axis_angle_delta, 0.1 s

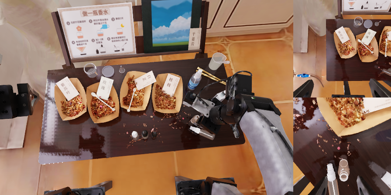R 249 -228 74, 18 28 -94, 82 -58 -1, 51. L 271 279 298, 46 1 -89, 3 -100 1, 92. Camera 99 -27 701, 36 -2 -93, -7 -100 0

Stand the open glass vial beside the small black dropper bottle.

right position: 1.2 1.2 -2.0; rotation: 0.79 -0.61 0.05 3.1; gripper: 5.0
left position: 0.0 0.0 0.0
